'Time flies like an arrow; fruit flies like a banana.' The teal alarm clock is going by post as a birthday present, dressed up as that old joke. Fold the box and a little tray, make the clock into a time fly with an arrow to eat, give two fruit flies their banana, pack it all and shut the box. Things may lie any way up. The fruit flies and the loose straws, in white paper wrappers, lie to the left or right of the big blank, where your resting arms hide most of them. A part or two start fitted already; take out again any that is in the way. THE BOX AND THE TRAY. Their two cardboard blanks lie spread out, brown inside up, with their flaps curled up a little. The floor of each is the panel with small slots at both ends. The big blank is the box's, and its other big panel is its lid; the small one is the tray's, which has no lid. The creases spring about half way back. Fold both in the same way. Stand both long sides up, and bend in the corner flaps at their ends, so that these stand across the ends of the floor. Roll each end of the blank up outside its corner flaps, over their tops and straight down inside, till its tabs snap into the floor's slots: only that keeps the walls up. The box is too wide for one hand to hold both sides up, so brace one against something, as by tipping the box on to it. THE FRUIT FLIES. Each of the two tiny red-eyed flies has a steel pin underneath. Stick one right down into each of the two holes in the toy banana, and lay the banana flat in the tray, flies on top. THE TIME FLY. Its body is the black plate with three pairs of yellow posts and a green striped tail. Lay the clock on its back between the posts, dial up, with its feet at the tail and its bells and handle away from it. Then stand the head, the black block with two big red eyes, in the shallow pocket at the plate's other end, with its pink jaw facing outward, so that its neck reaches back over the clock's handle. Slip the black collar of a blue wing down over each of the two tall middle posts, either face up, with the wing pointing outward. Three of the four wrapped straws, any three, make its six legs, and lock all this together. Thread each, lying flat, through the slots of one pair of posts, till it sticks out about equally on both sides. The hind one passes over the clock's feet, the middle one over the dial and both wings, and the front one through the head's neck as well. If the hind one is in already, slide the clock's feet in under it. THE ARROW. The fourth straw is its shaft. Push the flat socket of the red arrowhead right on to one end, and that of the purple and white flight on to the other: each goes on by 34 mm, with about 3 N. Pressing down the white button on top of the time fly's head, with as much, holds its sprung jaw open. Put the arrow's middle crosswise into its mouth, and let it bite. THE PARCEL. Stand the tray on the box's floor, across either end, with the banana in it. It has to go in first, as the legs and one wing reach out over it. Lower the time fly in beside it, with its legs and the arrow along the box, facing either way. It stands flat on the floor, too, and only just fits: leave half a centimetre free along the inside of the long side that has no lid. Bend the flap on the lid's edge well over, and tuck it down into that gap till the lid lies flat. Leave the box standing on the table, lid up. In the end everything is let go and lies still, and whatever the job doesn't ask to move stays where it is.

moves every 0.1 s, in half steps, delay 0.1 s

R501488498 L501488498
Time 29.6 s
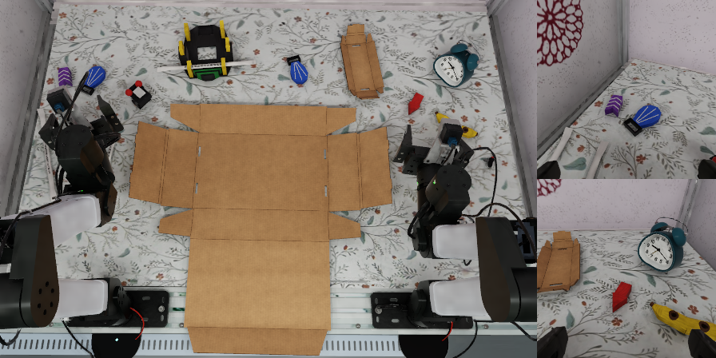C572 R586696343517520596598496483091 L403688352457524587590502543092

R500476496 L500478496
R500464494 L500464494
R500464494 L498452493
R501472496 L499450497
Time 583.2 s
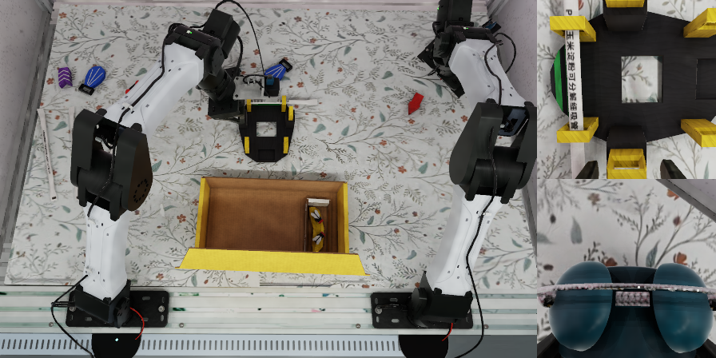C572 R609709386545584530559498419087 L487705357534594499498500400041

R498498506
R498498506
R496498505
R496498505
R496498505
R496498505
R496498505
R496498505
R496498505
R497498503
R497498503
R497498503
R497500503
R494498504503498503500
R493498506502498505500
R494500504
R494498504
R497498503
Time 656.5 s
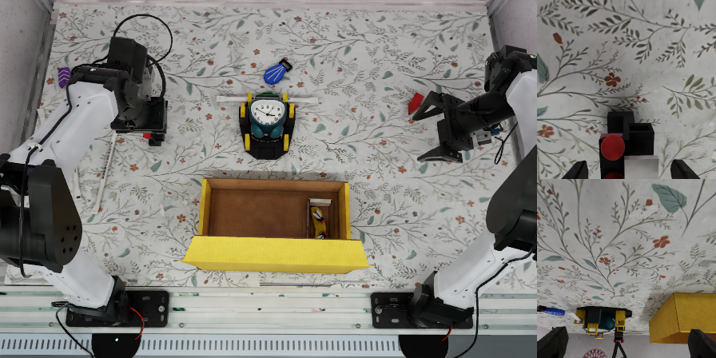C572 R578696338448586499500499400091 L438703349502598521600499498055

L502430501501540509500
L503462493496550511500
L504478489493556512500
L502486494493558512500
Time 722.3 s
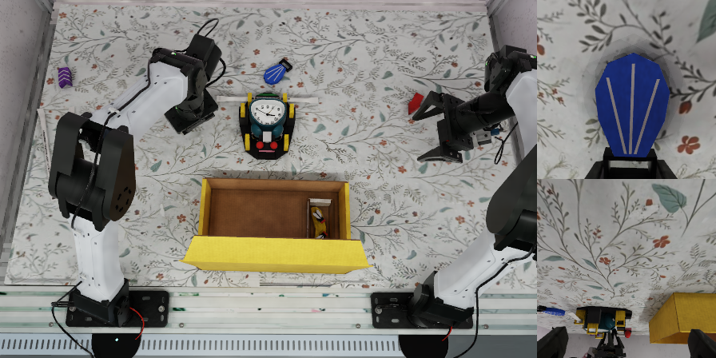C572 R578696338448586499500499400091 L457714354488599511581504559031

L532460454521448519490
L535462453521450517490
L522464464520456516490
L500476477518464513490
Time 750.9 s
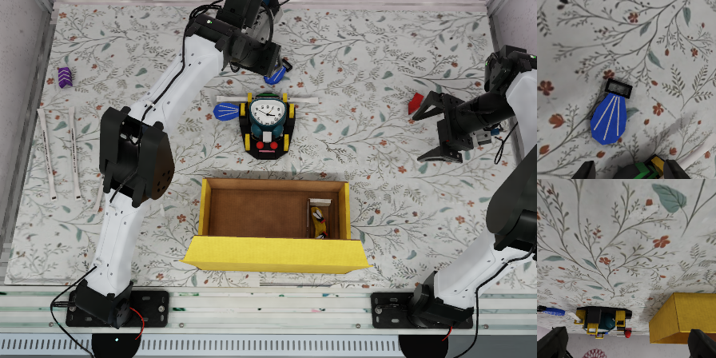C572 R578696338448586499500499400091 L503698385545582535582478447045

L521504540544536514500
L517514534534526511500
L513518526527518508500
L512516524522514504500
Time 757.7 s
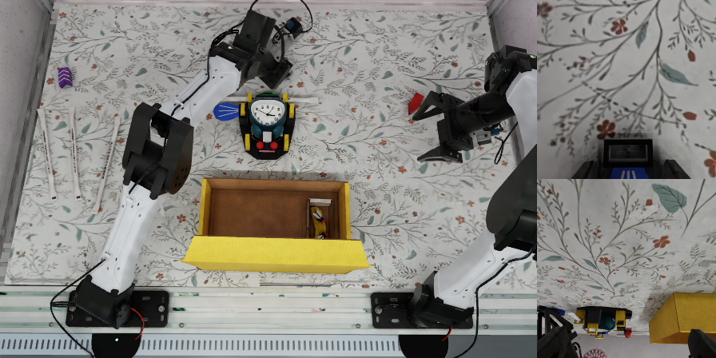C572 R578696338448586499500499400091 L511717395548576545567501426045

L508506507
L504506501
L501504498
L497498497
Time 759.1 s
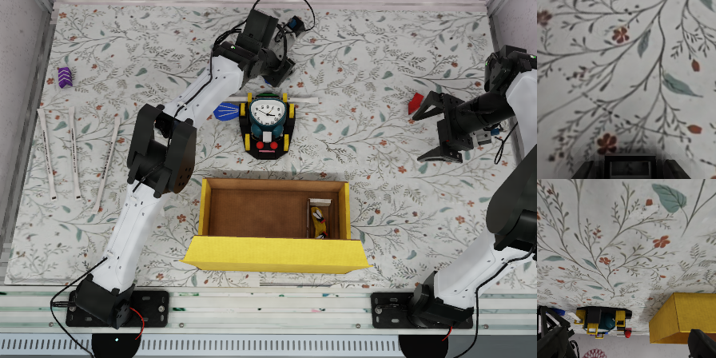C572 R578696338448586499500499400091 L512717397548575545568501426045

L497500497
L497500497497500501495
L499500497497500501495
L499500497497500501490
L499500497497500501490
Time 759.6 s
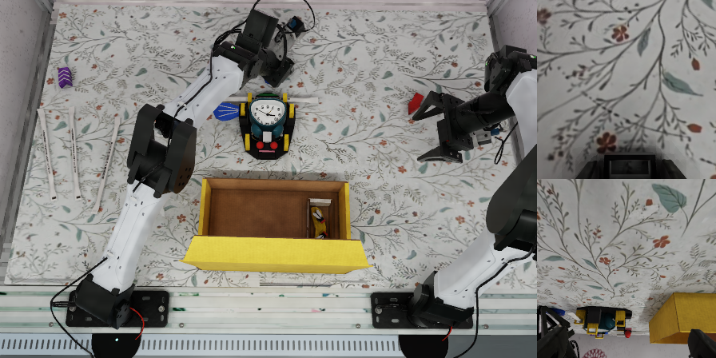C572 R578696338448586499500499400091 L512718397548575545568501426039

L499500497498500499490
L497500497497500501490
L497500497497500501490
L499500497498500499495
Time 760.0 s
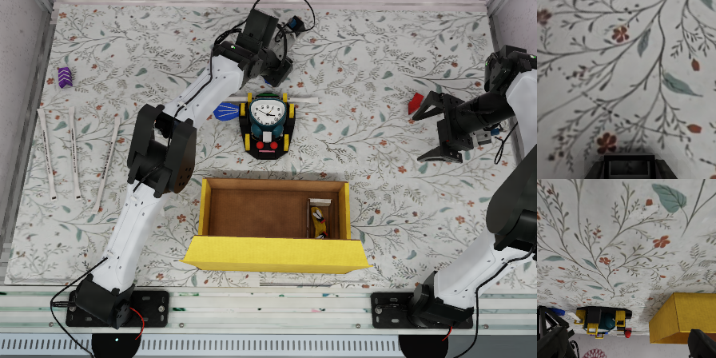C572 R578696338448586499500499400091 L512717397548575545568501426031

L499500497498500499495
L499500497497500501495
L499500497497500501505
hold
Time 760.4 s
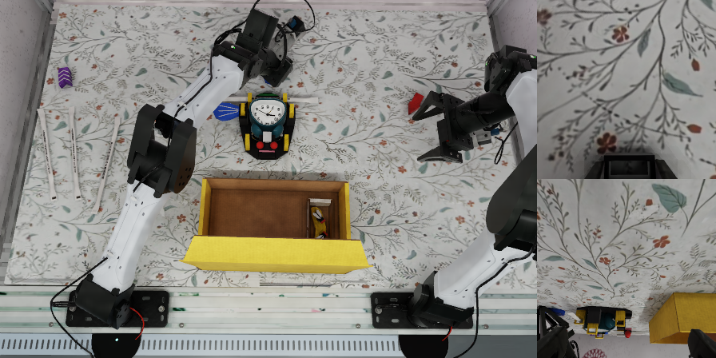C572 R578696338448586499500499400091 L512717397548576545568501426031

hold
hold
hold
hold
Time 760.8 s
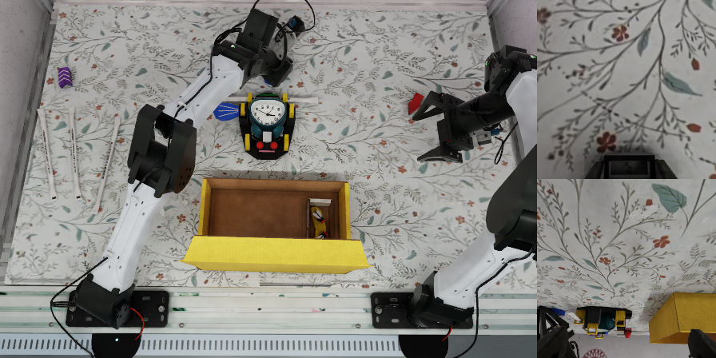C572 R578696338448586499500499400091 L512717396547576544568501426031

hold
hold
R518490498 L500470500503500497490
R537478497 L498440499506500496490
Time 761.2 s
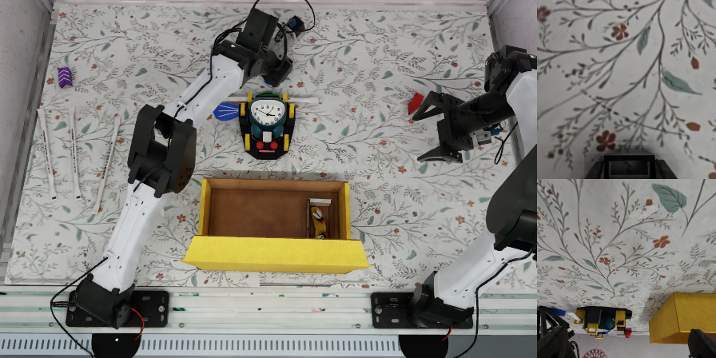C572 R578696338448586499500499400091 L512717396547576544568501426031

R555468497 L498412499508500495490
R548476497 L498408499508500495490
R552502492 L499380502511500493490
R558526488492496499500 L500356504514500490490
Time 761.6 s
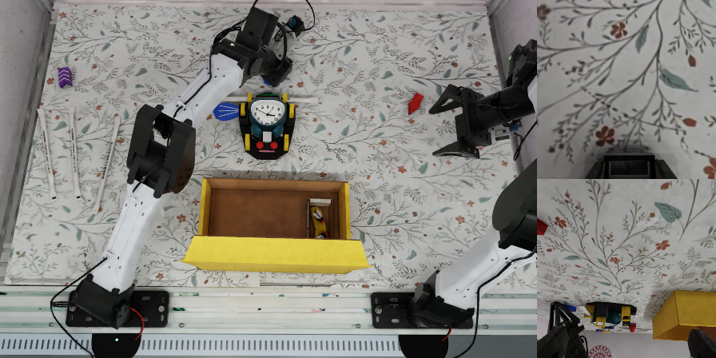C572 R585691339448586503498502400091 L511716395547577543568500426031

R574536492494496500500 L500336506517500489490
R558528494 L499358504516500491490
R536516495 L499382502514500490490
R513506494499494497500 L507392488511498493490
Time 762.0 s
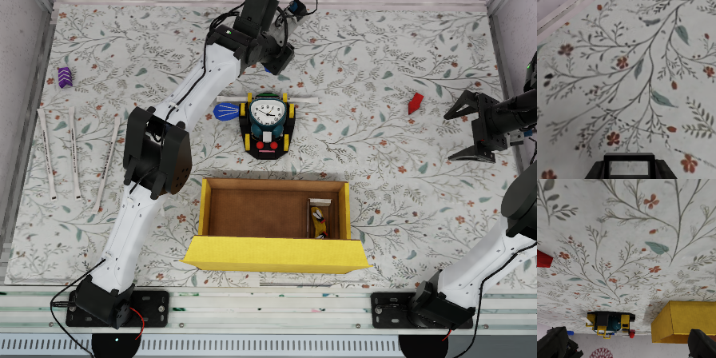C572 R595695338448585501497500400091 L512703397549574547568502427031

R505502498 L515388478509496493490
R503502497 L524368471509494493490
R503502497 L542364456512492492490
R503502497 L553372445512488492490
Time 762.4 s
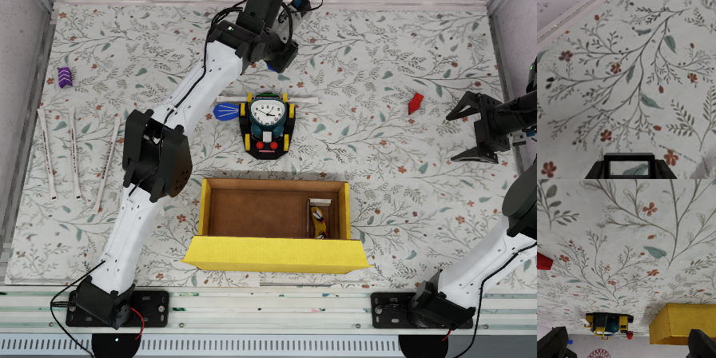C572 R595696337448586501498500400091 L515697394548574547569501428031

R503502499 L555396435507486494490
R503502499 L536426451504486495490
R503502499 L528448453501484496490
R503504499 L528456449499482497490
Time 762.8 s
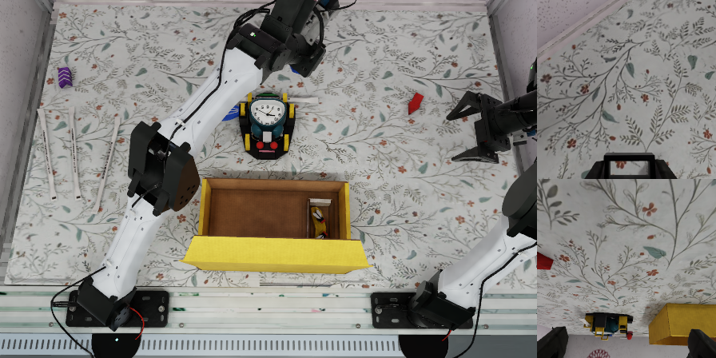C572 R595695337449586501498500400091 L527686384549572550570501429031

R503504499 L529446445500478496490
R503504499 L520436458504482495490
L528428449505484493490
L528428442505482491490
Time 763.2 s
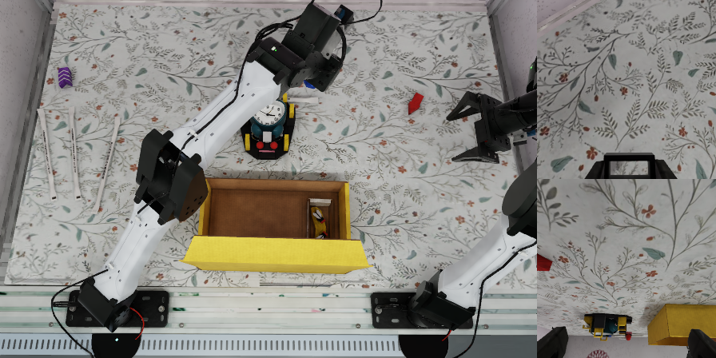C572 R596696337449586500499499400091 L533687376545574550575500434031

L531432435505480491490
L516438453507482494490
L523442451507482492490
L522448446507480492490
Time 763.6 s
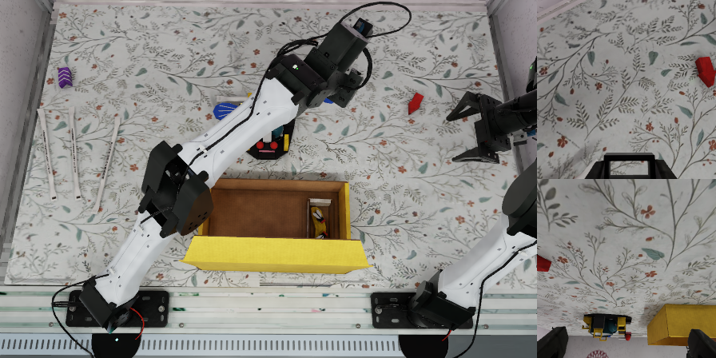C572 R596696337449586500499499400091 L541684366543574553579499438031

L527452440505478491490
L514448458507480492490
L506474472507484494490
L495504485503486497490
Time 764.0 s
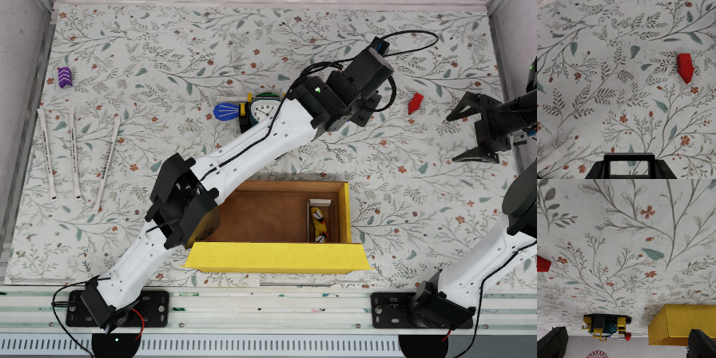C572 R596696337449586499499499400091 L547684356540574555582498443031

L488518498503488497490
L492526505506490496490
L498528510507494494490
L502522511509496493490
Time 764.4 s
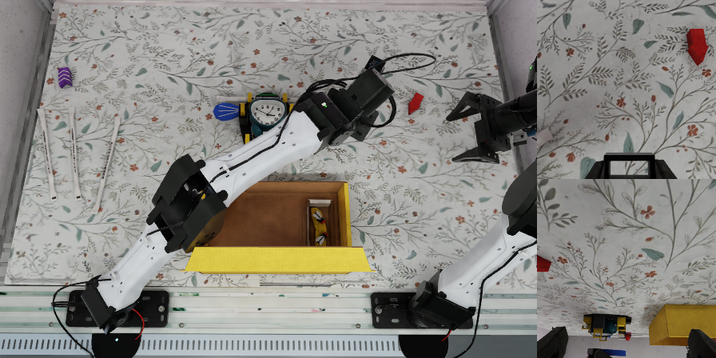C572 R596696337449586499499499400091 L546695353534577553584499446031

L503530514508496495490
L504544512506496496490
L501552513505496498490
L500562511
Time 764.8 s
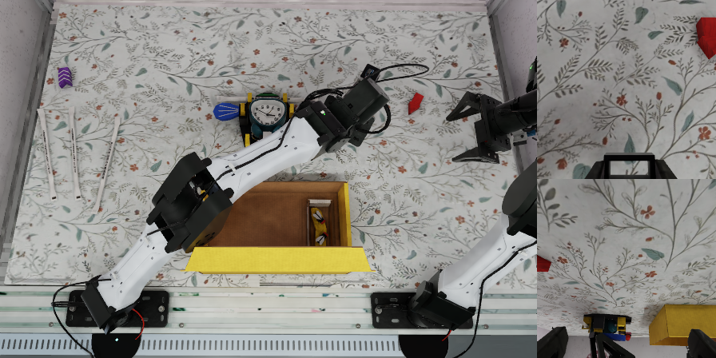C572 R596696337449586499499499400091 L546701354535576554585499447031

L496564509
L497552507502498501490
L499536508
L500526511
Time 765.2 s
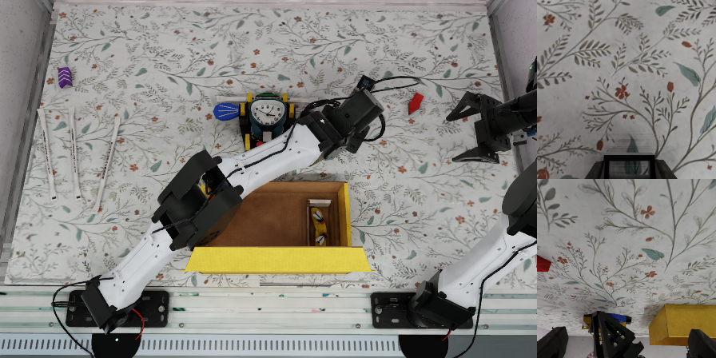C572 R596696337449586499499499400091 L546711354534578553585500447031

L499522508
L497522507
L494524504
L494526504501498503490
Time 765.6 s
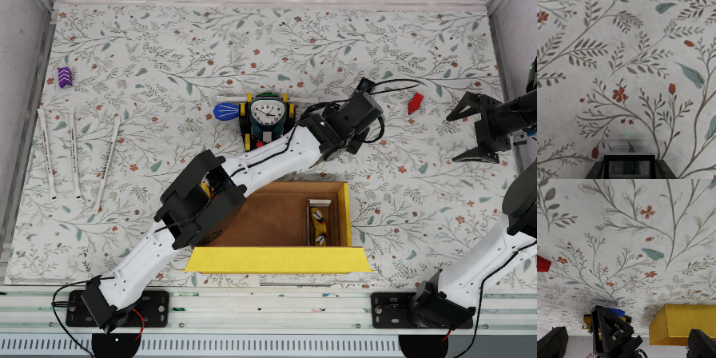C572 R596696337449586499499499400091 L547713355535577554585499447031

L494528504
L494524504
L495514507
L497502507
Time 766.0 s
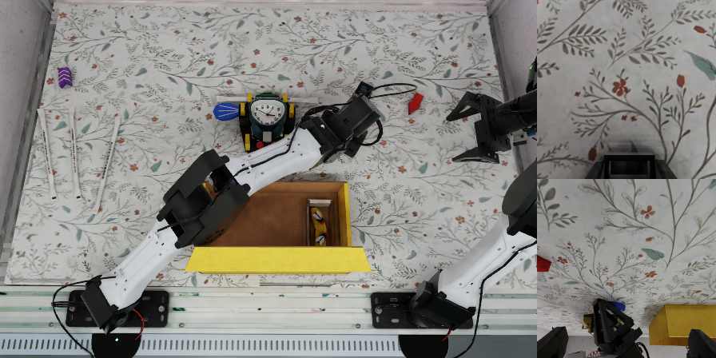C572 R596696337449586499499499400091 L546717354533578553585500447031

L495502507
L496502505
L496504505
L496502505
L496502505
L496504505503498499517
L496504505503498499517
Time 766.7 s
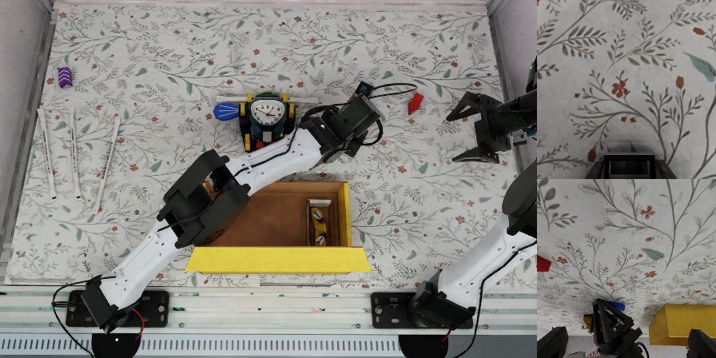C572 R596696337449586499499499400091 L547717354534578553585500447031

L496504505504498500512
L494504504
L494504504
L492506503
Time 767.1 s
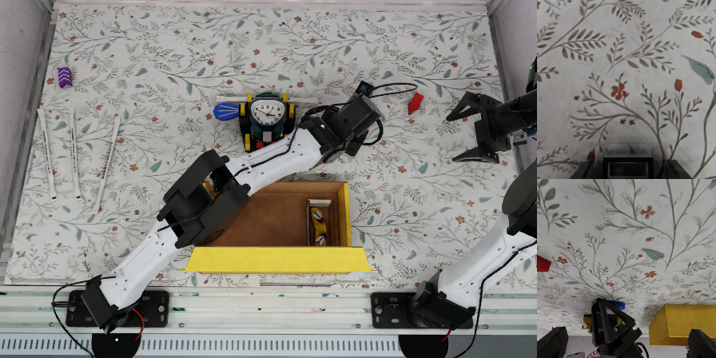C572 R596696337449586499499499400091 L547717355534577554585499447047

L492506503
L492506503
L492506503
L492506503
L492506503
L492506503
L492504503
L495500502
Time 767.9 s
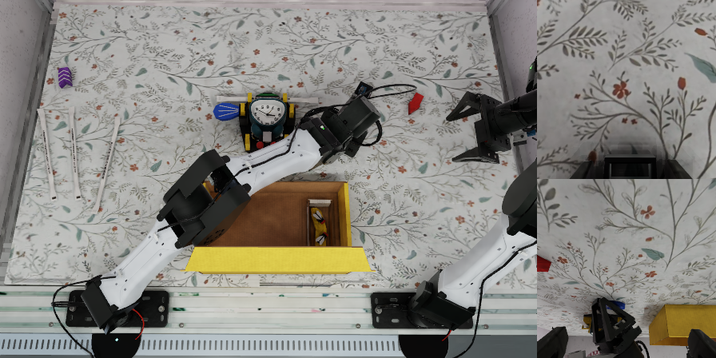C572 R596696337449586499499499400091 L547718355534577554585500447047

hold
hold
L496498499
L497498497
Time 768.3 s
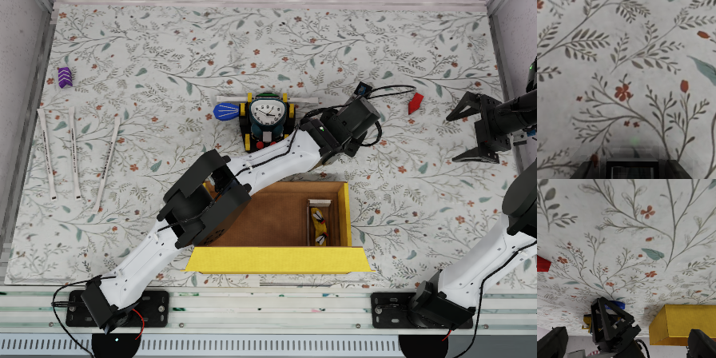C572 R596696337449586499499499400091 L547718355534576555585500448047

L497498497
L497498497
L497498497
L497498497
L497498497
R485476505507490492500 L498482499500500500500
R470452510515482484500 L500468500501500496500
R453454516516470476492 L502452501502500494500
R444460517518462468492 L504438500505500493500
R449474517516462468491 L503410497505500491500
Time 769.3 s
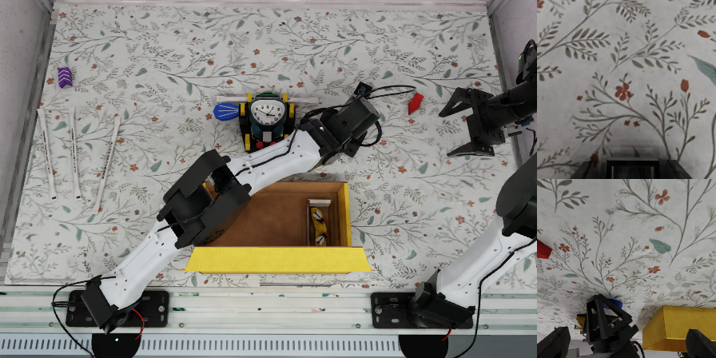C572 R590693339454589497509502400086 L546718355533576555585500448047

R458486516515466467500 L501382496505500491500
R475492516515474471500 L501374498506500489500
R480492520517476472495 L481378506505500491500
R480490520519476473495 L461386513505500491500
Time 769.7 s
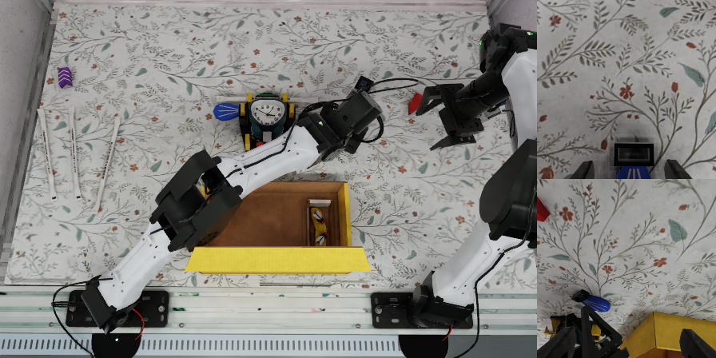C572 R582693340465593492527502404079 L545711354533577555585500448047

R477490521519474473500 L446394514505502493500
R471490521519472473495 L422414520
R471490521519472473500 L414432523
R470490523521474474500 L414444519
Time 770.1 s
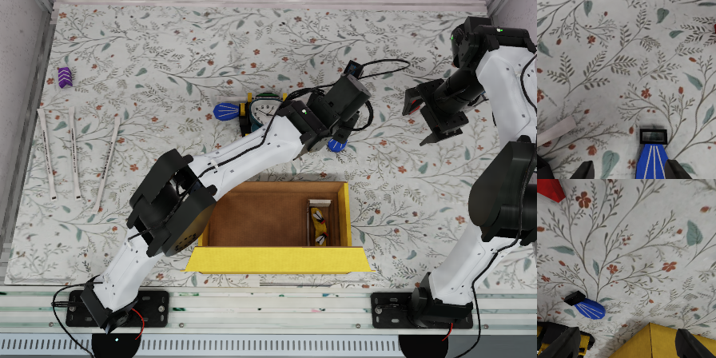C572 R575694343478597492542502409071 L535698355533576556586500449047

R484488520519482479500 L451450516505504493500
R484488520520482482495 L459444512506506489500
R480488518520480480495 L455440511509508488500
R471490519522476476500 L435438508506508489500
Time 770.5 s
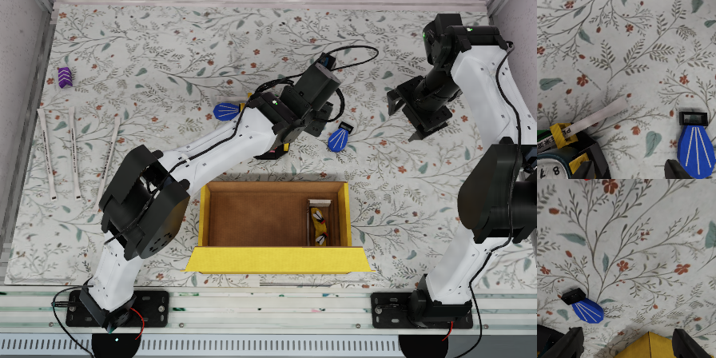C572 R570695344486599493551501414068 L524697357531577555587501451047

R475488516520482482500 L451436516509506488500
R473488515522482483495 L452432518511504487500
R474490518524482481495 L450438509511506489500
R469490520527478480500 L435444503507508492500
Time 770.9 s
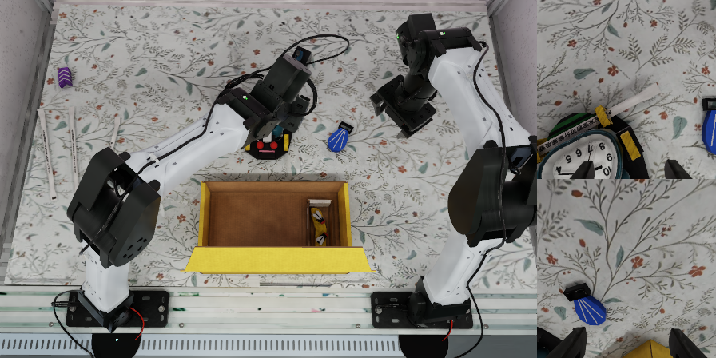C572 R564696346495600497561501421063 L513693358531577555587500451047

R475486521523482483500 L452444508510506491500
R473486522525482484495 L452442508511506489500
R474486522526482482495 L448446502510508491500
R467488524529478481500 L436446495510508491500
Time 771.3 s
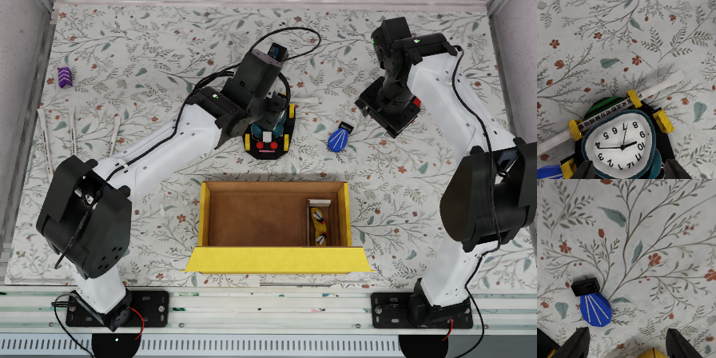C572 R558698347503600503569500428057 L501690357531578555587500451047

R474486522525482486500 L452446503510506491500
R469486525527480485494 L452460501512506492500
R469486525530480483494 L456478498510508491500
R467488526530480482500 L450496492509510493500
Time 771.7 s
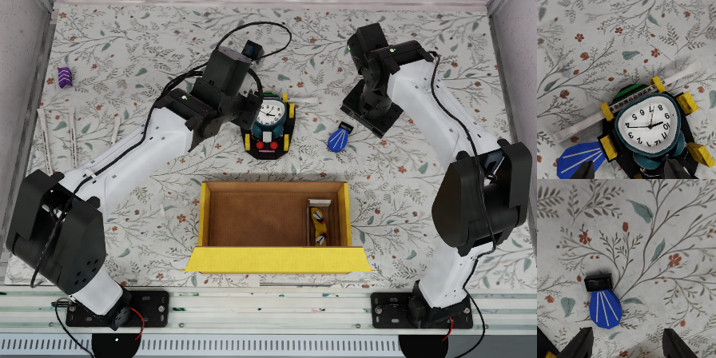C572 R552699348508599509576500435054 L491687356532577556587500451047

R474484522526484487500 L464484504509508493500
R482488525525488490500 L493482512512508490500
R491496522523492491500 L514484514515508489500
R494502521521494491500 L515494510512508490500
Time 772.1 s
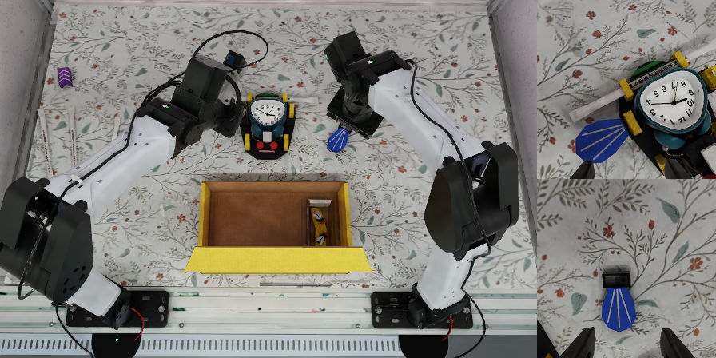C572 R547701349514597518583499444051 L482692354531578554587499451047

R490500520520494493500 L513496511512506492500
R488498519519492494500 L513490516512506492500
R491500518517494496500 L513490516512506492500
R494500517515494495500 L512496513509506493500
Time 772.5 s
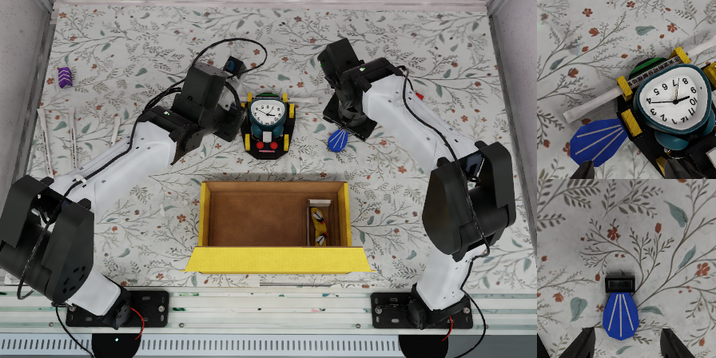C572 R545703349516596521584498446051 L483695354533577555586499450047

R493498519515496495500 L510500512507504492500
R494502517515496495500 L510502512507504494500
R495504513513496494500 L510500512507504494500
R499504513510498495500 L510498512507504494500
